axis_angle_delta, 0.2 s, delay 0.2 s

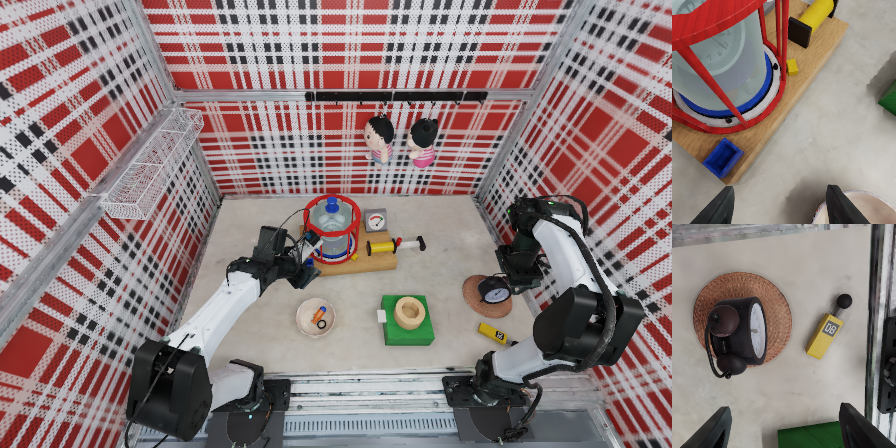R 225 -394 184, -11 -17 -98, -99 10 9, 70. L 294 150 160, 46 -55 -70, -76 -65 1, 60. Camera -140 91 837, 66 -2 -75, -2 -100 1

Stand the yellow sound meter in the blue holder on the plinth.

right position: -7.9 2.0 0.1; rotation: 0.70 -0.11 -0.71 10.7; gripper: 6.0
left position: 0.9 5.9 2.8; rotation: 0.05 -0.01 1.00 15.2; gripper: 6.0
